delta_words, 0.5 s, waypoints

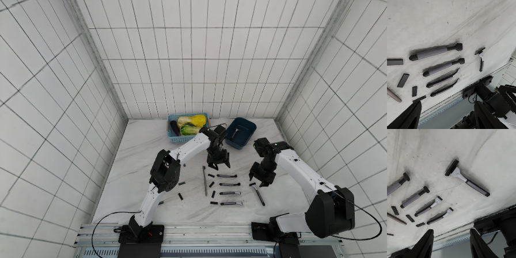R 299 765 316, -11 99 -12, 79 1 -61, 46. L 149 769 399, 46 85 -26, 87 -49 -9, 62. Camera 892, -1 76 65, 100 1 0

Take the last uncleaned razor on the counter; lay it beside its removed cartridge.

R right 32 down 9 near 33 tipaway 14 ccw 25 tipleft 1 open 1 L right 3 down 3 near 11 tipnear 3 tipleft 1 open 1
